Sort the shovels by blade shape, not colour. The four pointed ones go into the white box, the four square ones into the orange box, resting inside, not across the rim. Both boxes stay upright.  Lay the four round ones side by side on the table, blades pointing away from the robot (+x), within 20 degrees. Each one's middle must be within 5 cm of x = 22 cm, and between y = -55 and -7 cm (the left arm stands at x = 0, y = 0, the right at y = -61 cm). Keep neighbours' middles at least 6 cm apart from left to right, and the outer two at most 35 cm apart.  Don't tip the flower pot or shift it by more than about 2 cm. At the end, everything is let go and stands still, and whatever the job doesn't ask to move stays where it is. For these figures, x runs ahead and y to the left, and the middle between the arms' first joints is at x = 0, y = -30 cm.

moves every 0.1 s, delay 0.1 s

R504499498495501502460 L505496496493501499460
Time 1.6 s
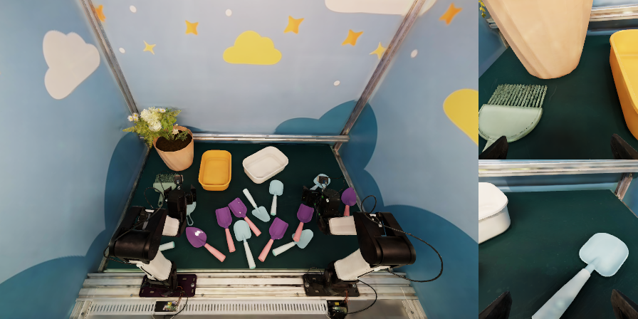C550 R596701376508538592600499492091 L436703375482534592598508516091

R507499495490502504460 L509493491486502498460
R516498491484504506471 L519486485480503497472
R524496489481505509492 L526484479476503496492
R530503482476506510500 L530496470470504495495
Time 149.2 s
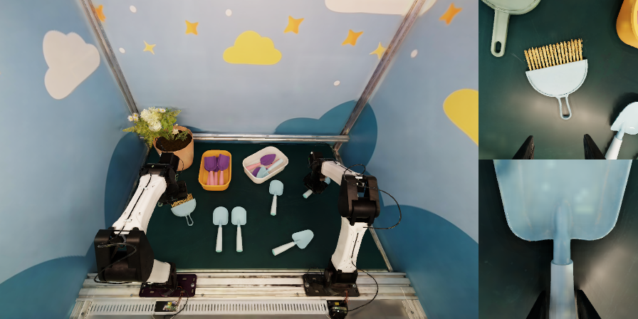C550 R601718383516598512564499423025 L441687347501598519595493531043

R501500499500500500489
R500500499500500500489
R500500499500500500489
R501490500
R500480500
R500467500
R500455501
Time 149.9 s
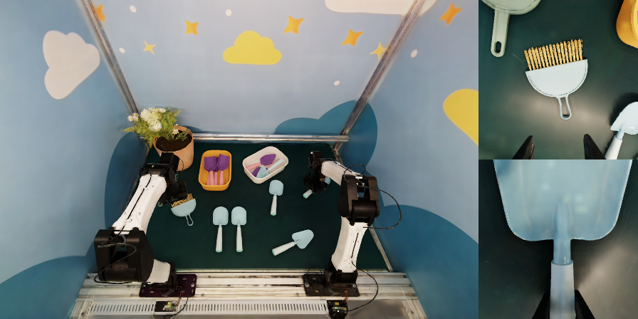C550 R601718382516598511564498423021 L441687347501598519595493531043

R500459503
R500467502
R500476499
R500480500
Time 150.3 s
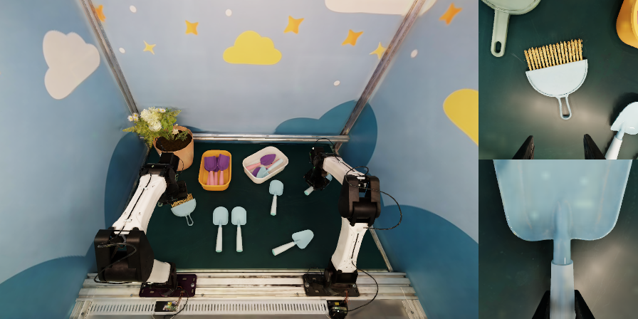C550 R601712383516598509564497423021 L441687347501598519595493531043

R500480503504500500490
R501479504504500500490
R501481505504500500490
R500485505504500500490
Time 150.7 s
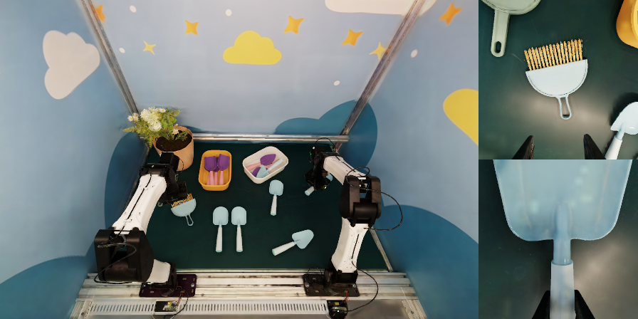C550 R601710382516598510564497423021 L441687347501598519595493531043

R500494502
hold
R500504499
R500504499
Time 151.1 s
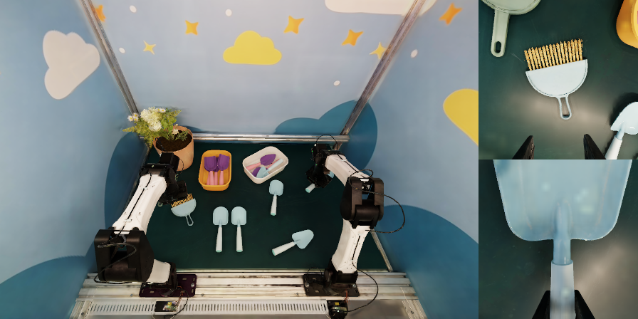C550 R601706383516598513564500423021 L441687347501598519595493531043

R500504499
R500504499
R500504499
R500503499
R500503499
R500504499
R500503499
R500503499
R500503499
R500503499
R500503499
R500502500
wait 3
R497498498499497500490
R494495496499495500490
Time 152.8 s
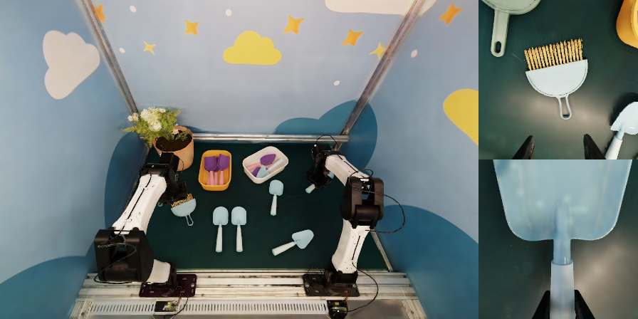C550 R601706383516598512564499423021 L441687347501598519595493531043

R484493487499491500490
R473490478499487500490
R464488472499485501490
R459481474502485501490
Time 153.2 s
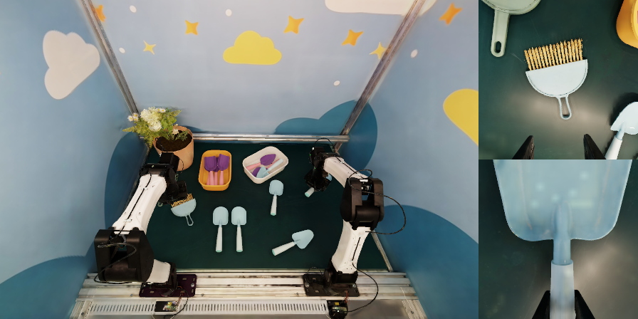C550 R598708378516598509569495428021 L441687347501598519595493531043

R460481476503486501490
R462485474503487502490
R463489474502488502490
R462490473502489502490
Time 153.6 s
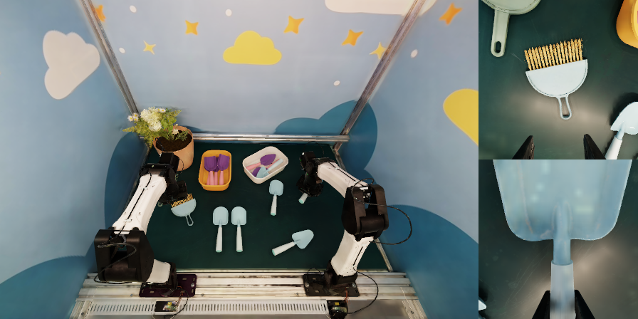C550 R586706368514598510579495440021 L441687347501598519595493531043

R461491474503489502490
R461491474503490502490
R462492474503491502490
R463492474503492502490
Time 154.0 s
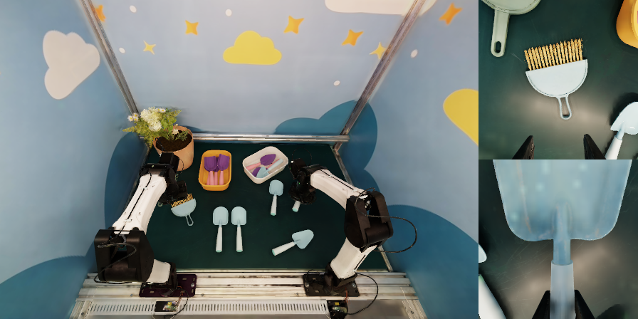C550 R574705359513599511587494452021 L441687347501598519595493531043

R463494473503492502490
R464494473503492502490
R464495473503493502490
R465495473502493502490
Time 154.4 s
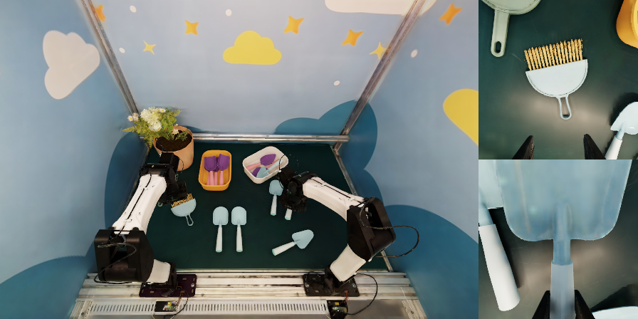C550 R562706349511599513593494463021 L441687347501598519595493531043

R465496473502493502490
R466497473502493502490
R466498472503493502490
R466498472503493502490
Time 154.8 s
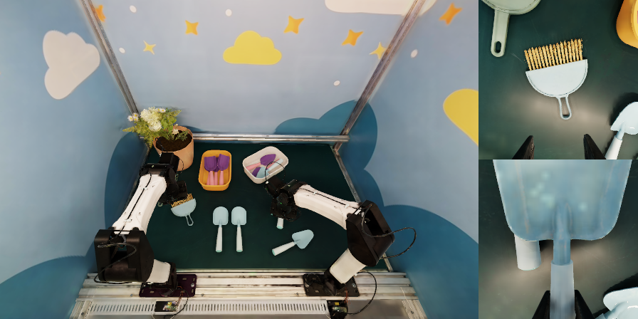C550 R551707340509599513597494474021 L441687347501598519595493531043

R466499473503493502490
R466500474503493502490
R468503474503493502490
R470506476502493501490
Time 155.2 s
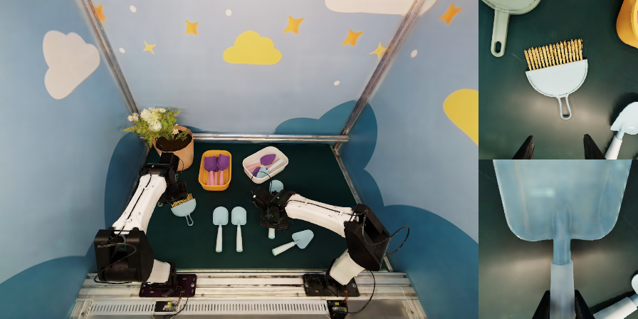C550 R539708330506599515599496486021 L441687347501598519595493531043

R480506483502496500490
R484510487501497500490
R487510490502497500490
R488511490502496499490
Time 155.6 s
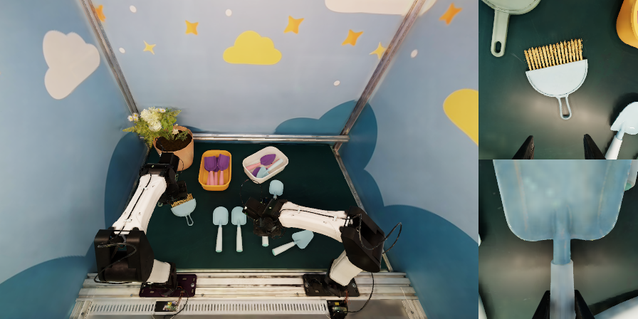C550 R532710324504599516600497494021 L441687347501598519595493531043

R489510491501496499490
R492509495
R496509498501499500490
R498510498
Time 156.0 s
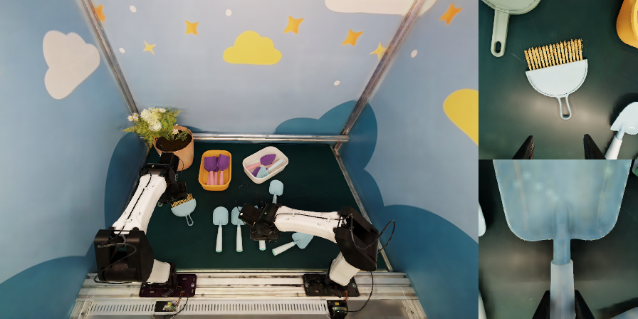C550 R529713322503599516600497499021 L441687347501598519595493531043

R499510498
R498510498501498499490
R497510498
R498507498
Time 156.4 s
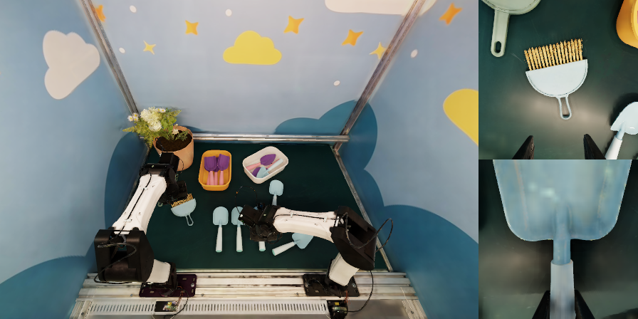C550 R529716322503599516600497499021 L441687347501598519595493531043

R499504498
R499502499
hold
hold
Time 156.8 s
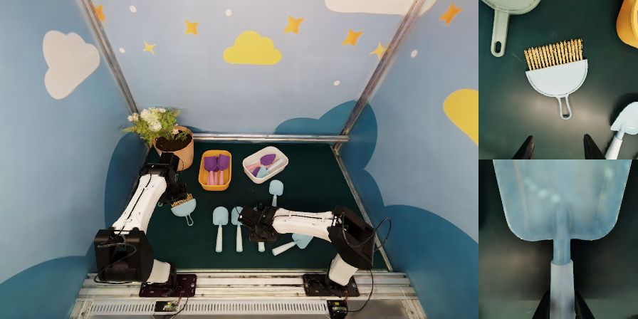C550 R529717321503599517600497499021 L441687347501598519595493531043

hold
hold
hold
hold
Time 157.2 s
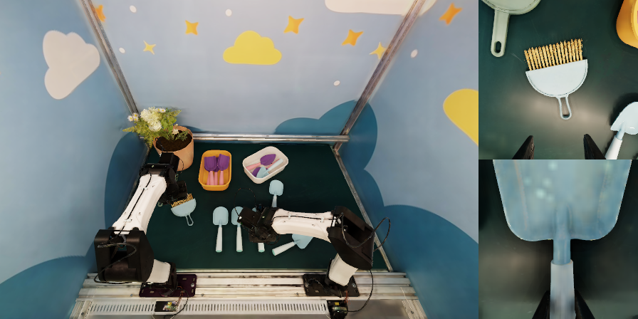C550 R528717321503598517600497500021 L441687347501598519595493531043

hold
R501500499500500500515
R501500499500500500515
R500500499500500500512
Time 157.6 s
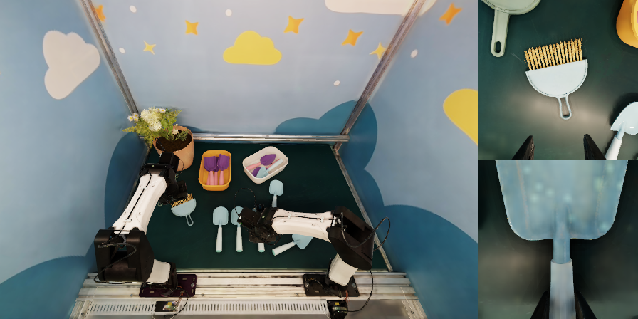C550 R529718321504598517600496500029 L441687347501598519595493531043

hold
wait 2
R500485501500501501500
R500472501
R502469500499507502500
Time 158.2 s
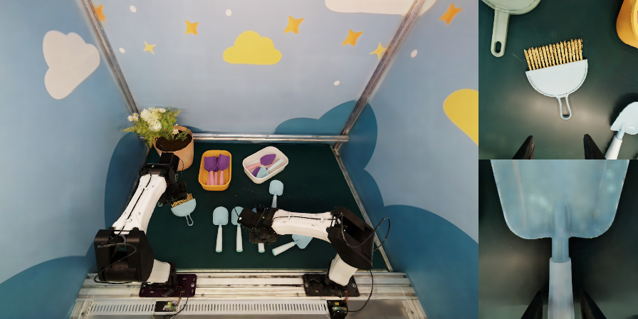C550 R529718321505598517600495501035 L441687347501598519595493531043

R503468499499513504500
R511474496498520505510
R517479492497525505510
R521482491496528506505
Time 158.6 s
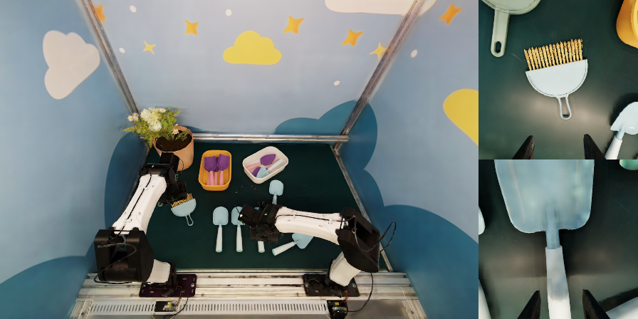C550 R530711321504598517600497491042 L441687347501598519595493531043

R525486488495530506500
R528490486494530506500
R528492485493531505500
R527493485493531505500
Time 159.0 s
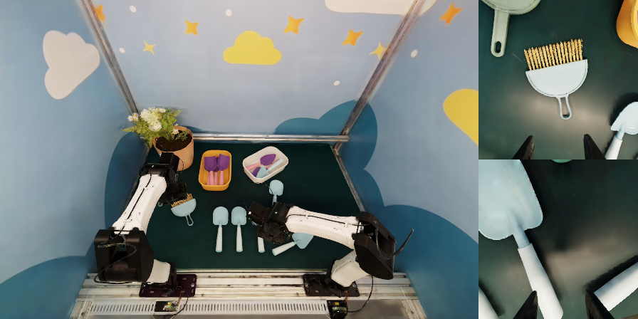C550 R537707319504599514594502465044 L441687347501598519595493531043

R526494485493531505500
R527496484493531505500
R527497484493531504500
R526498485494530504500
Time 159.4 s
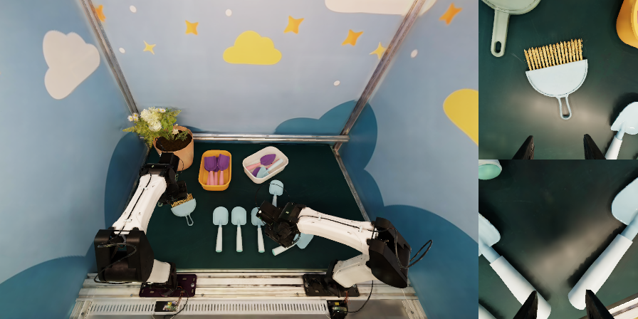C550 R545706316503599510580503440044 L441687347501598519595493531043

R523500486494528503500
R517500487494522503500
R514500488494520502500
R512501490495518502500
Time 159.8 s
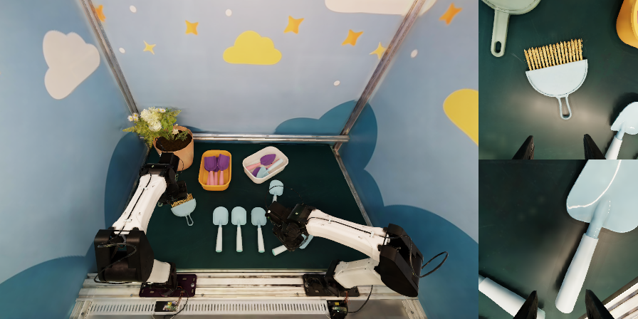C550 R551707314503600506562503422044 L441687347501598519595493531043

R512501490495517502500
R511501490496516502500
R508499492496512502500
R506501492496511502500
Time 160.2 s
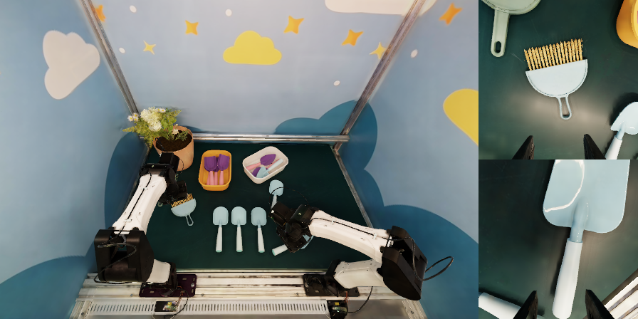C550 R555708313503600504551502414044 L441687347501598519595493531043

R506503493496512502500
R506504492496513502500
R503502494497510502500
R500499497498507503500
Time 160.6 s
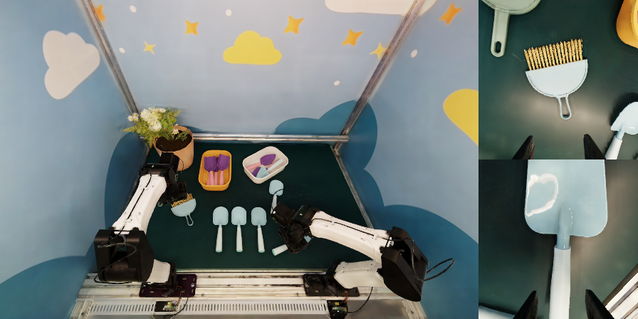C550 R557710312504600501542499409044 L441687347501598519595493531043

R499497498499505503500
R499497497499503503500
R499497497498503503500
R499498497498503503500
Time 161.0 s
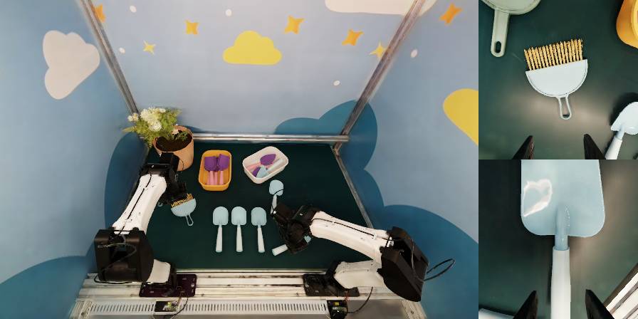C550 R557710312503600501540499408044 L441687347501598519595493531043

R500498497498502502500
R500499497
R501499498
R502500498
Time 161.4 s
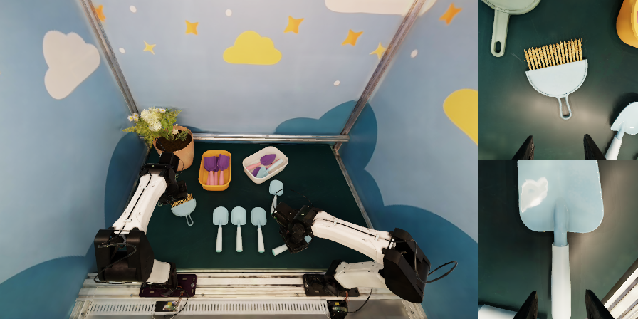C550 R556709312501600500538500408044 L441687347501598519595493531043

R502500498
R502500498
R502500499
hold
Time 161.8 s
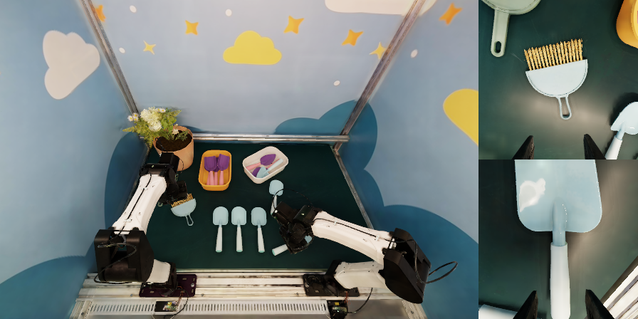C550 R556709311501600499538499407044 L441687347501598519595493531043

hold
hold
hold
R498511501
R497522501
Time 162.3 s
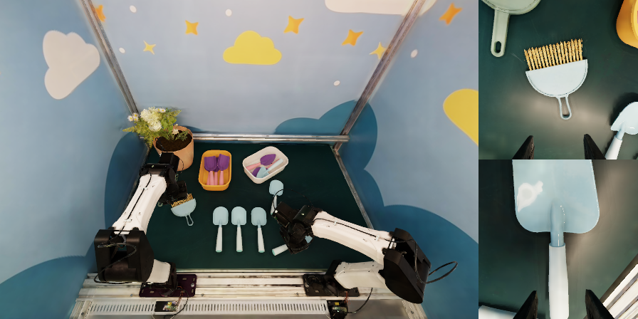C550 R557709311501600499538498407044 L441687347501598519595493531043

R496525502
R494523505
R491515508503500502500
R491511507503500503500
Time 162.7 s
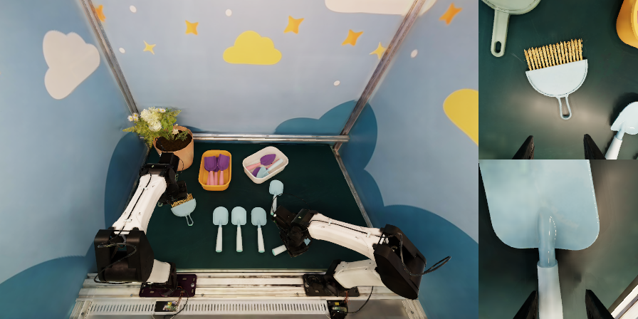C550 R558716310503600497538496407044 L441687347501598519595493531043

R493508506503500502500
R495507505
R495505504
R496505504
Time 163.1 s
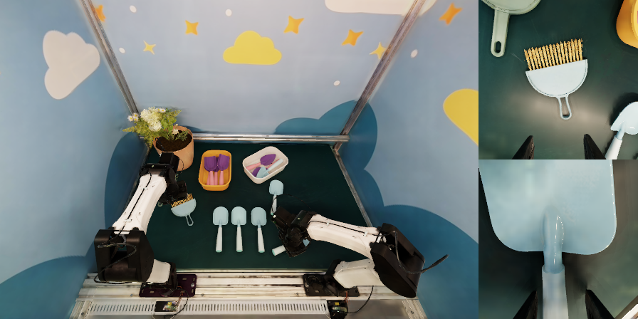C550 R557718311501600498538498407044 L441687347501598519595493531043

R496504504501500500465
R497504503501499500465
R497503503501499500481
R497503503501500500490
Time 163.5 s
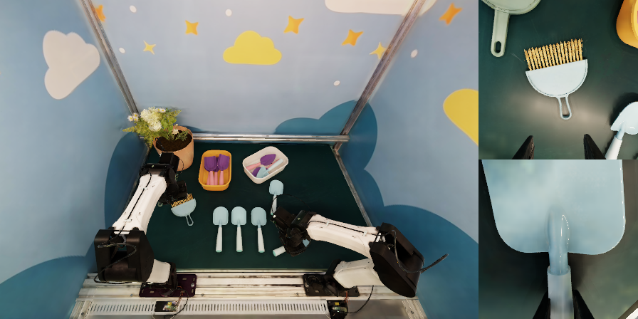C550 R557718311501600499537498407020 L441687347501598519595493531043

R497503503501500500490
R497503503501500500490
R497492503
R497482502
R497468502
R497457503
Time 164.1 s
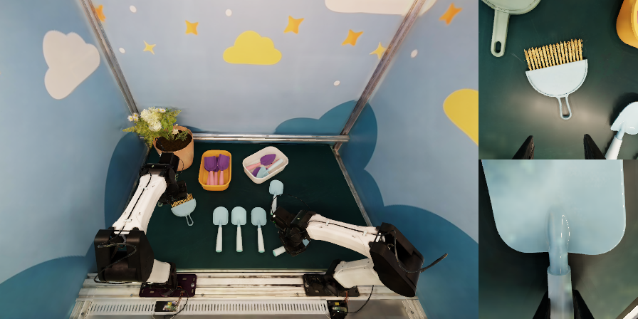C550 R557717311502600498537498407020 L441687347501598519595493531043

R498465501
R502479498
R505492495
R503494496
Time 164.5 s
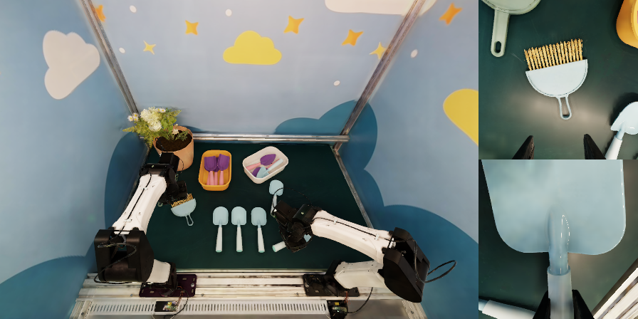C550 R555708312500600500537500407020 L441687347501598519595493531043

R501494499
R500494500
R499494501
R498495502
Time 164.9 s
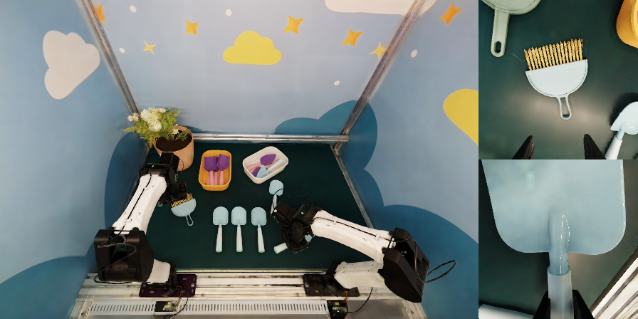C550 R556708311502600498537498407020 L441687347501598519595493531043

R498497502
R499499501
hold
hold
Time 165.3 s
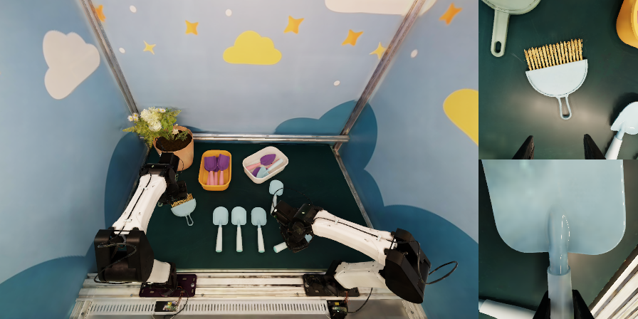C550 R556707311501600499538499407020 L441687347501598519595493531043

R498496511502497502490
R496492520504494504490
R493489532505492506490
R492490540506491506490
R489492544505490505490
R487494544505489505490
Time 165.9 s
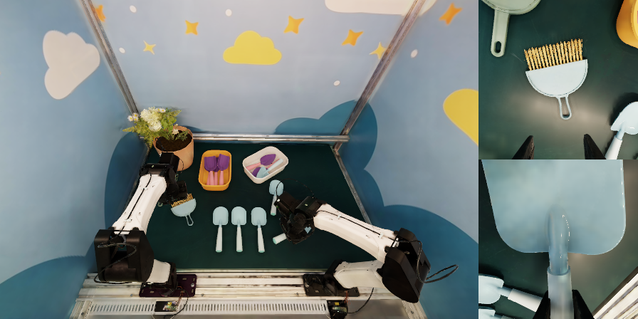C550 R555703320497600504540505409020 L441687347501598519595493531043

R486494545505489506490
R486494545505489506490
R486494546505490506490
R485495546505490506490
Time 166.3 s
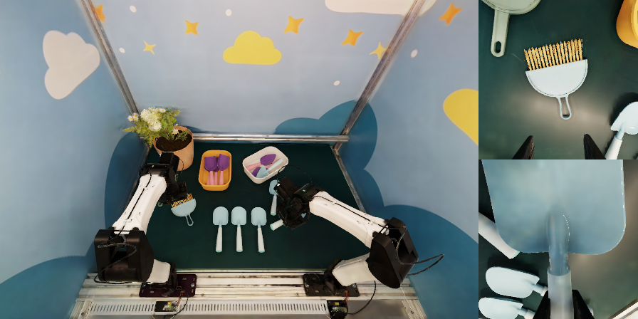C550 R552699334493599509546511412020 L441687347501598519595493531043

R485495546505490506490
R485495546505490507490
R486496547505490507490
R486496547505490506490
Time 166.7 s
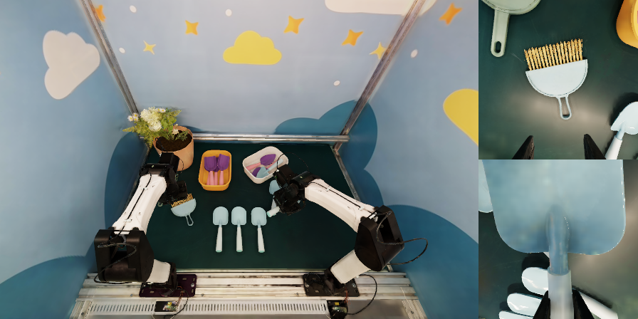C550 R549696347488598513551517415020 L441687347501598519595493531043

R486497547505490506490
R485497547505490506490
R486498546505491506490
R487499547505491506490
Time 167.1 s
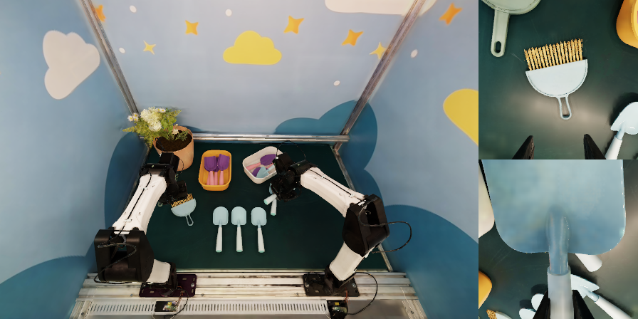C550 R546694361483597516555523420020 L441687347501598519595493531043

R487500546505491505490
R487501546505491505490
R488502546505491505490
R488503545505491505490
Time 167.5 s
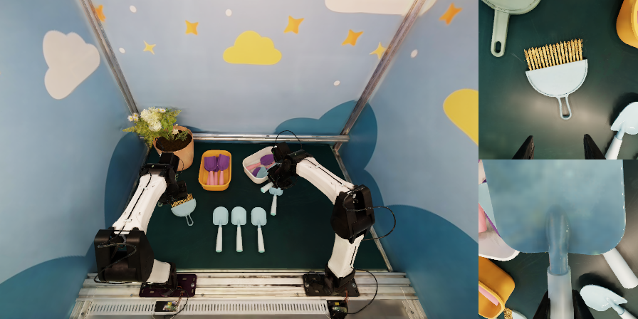C550 R543692376479595521558529424020 L441687347501598519595493531043

R489504546505491505490
R489505546505491505490
R489507547505491505490
R490509547505491505490
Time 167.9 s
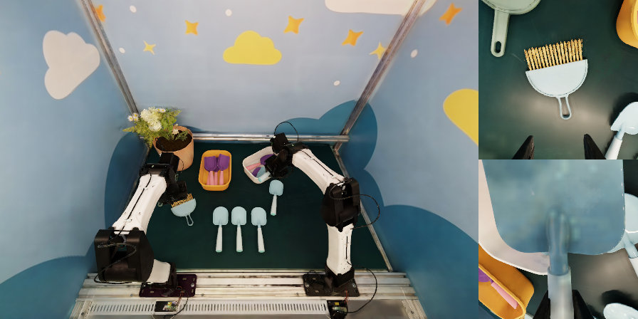C550 R540690390475593525561536429020 L441687347501598519595493531043

R493510534503492504490
R493512534503492504490
R493513537504492504490
R493512533504493504490
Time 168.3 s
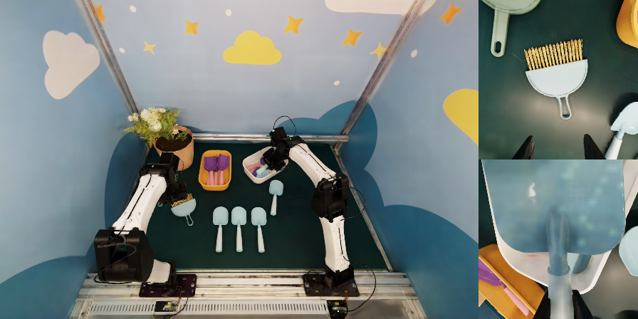C550 R538690401471591528563541434020 L441687347501598519595493531043

R494519533505492504490
R494523532504492504490
R494520529504492504490
R495525524504493504490
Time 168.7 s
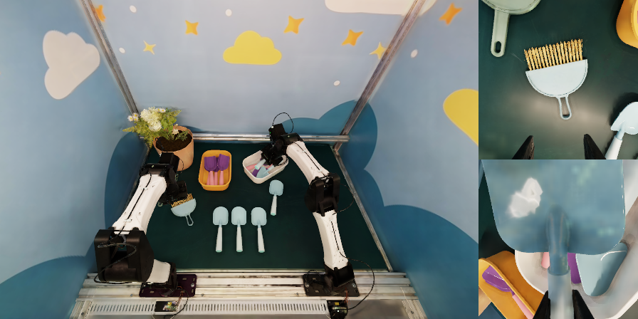C550 R536693411467589531565545439020 L441687347501598519595493531043

R497529515503493503490
R496524513504494504490
R496526510504495503490
R496522509504496504490
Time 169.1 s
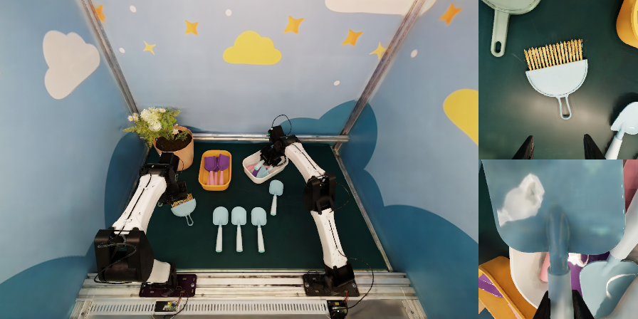C550 R536699413466589530567546441020 L441687347501598519595493531043

R496517508505497504490
R495506509507497504490
R494499510508497504490
R494493510509497505490
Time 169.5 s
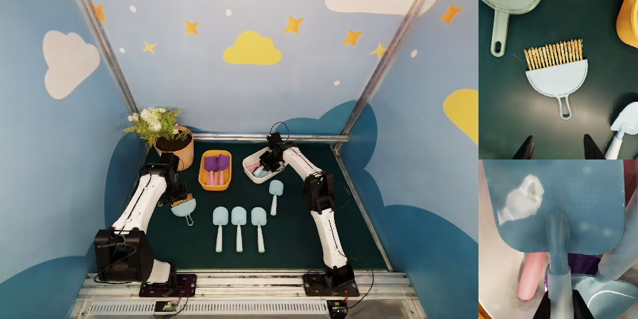C550 R536709412466590527568543440020 L441687347501598519595493531043

R494492509509497505490
R494494507508497504490
R494493508507497504490
R495493508506497504490
